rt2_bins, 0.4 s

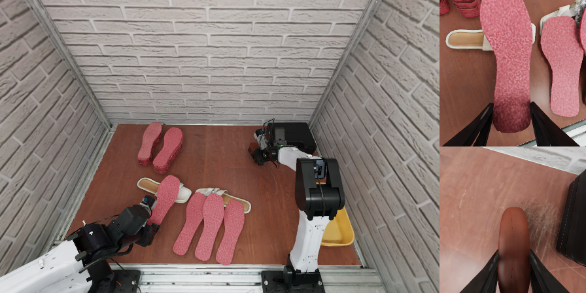R 511 -252 51, 57 23 -79, 37 -93 0, 43. L 167 191 77, 49 -16 -86, -35 -94 -3, 56. Camera -52 -57 802, 63 -1 -78, 0 -100 1

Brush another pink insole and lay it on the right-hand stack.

0 128 128 128 128 128 128 177 128 128 128 128 128 129 132
